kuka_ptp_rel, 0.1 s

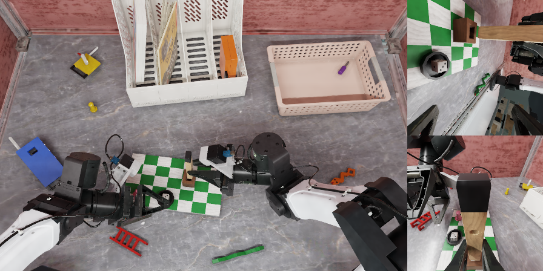R joints 34 101 36 46 -47 -16, 267 24 117, 13 96 -24, 99 -12 3, 17. L joints -14 69 24 -15 53 -35, 180 110 90, 6 -85 -52, 1 -52 85, 93. Camera 12 -6 847, 42 1 -91, 2 -100 -1

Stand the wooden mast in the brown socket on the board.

R: PTP_REL {A1 0.02, A2 0.09, A3 0.00, A4 0.07, A5 0.03, A6 0.02}
R: GRIP(0.4)
L: GRIP(94.2)
